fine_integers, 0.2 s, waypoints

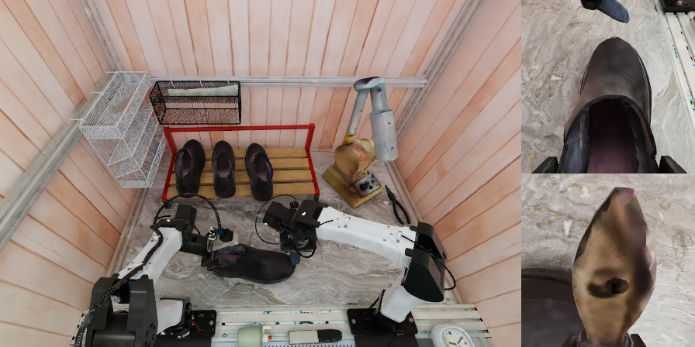R 198 -45 127, 21 -5 -98, 0 -100 6, 33. L 176 153 119, -1 -84 -54, -100 -1 3, 67. Camera -120 78 871, 64 -2 -77, -1 -100 1
19765,-4470,12723,30699,160,3219,3313,17601,15328,11940,16319,-15966,8596,6690

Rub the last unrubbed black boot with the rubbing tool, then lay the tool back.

24815,-4387,13083,29035,3173,5618,0,17873,15510,11048,16363,-16068,8620,2625
